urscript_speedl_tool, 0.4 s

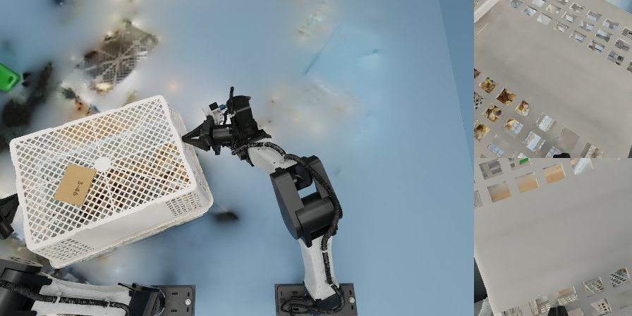R -135 764 353, -97 25 2, 24 95 -21, 0. L -540 737 177, 29 52 80, -6 -83 56, 0. Camera 1059, 1 93 36, 100 -1 0

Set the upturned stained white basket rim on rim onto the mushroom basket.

speedl(in_tool([0.007, 0.015, 0.012, 0.00, 0.01, 0.00]), a=5) # right
rq_move(255) # right
speedl(in_tool([0.002, -0.011, 0.002, -0.02, -0.05, -0.04]), a=5) # left
rq_move(255) # left
